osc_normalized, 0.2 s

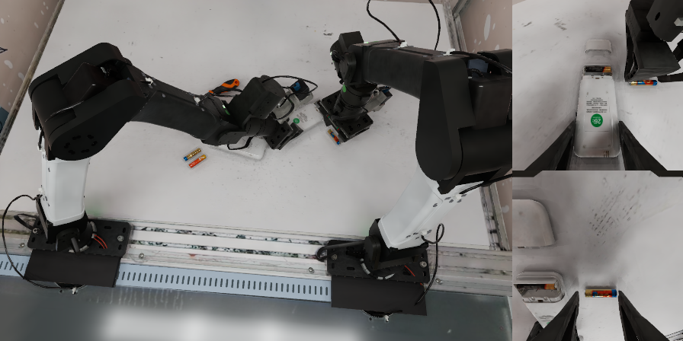R 288 -225 22, 0 2 -100, -81 -58 -1, 51. L 303 -119 19, 44 -61 -66, -81 -59 1, 54. Camera -112 -70 700, 39 3 -92, 8 -100 0

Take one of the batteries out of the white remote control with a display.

[-0.003, -0.001, 0.001, 0.000, 0.000, 0.000, -0.06, 0.000, 0.000, 0.000, 0.000, 0.000, 0.000, 0.15]
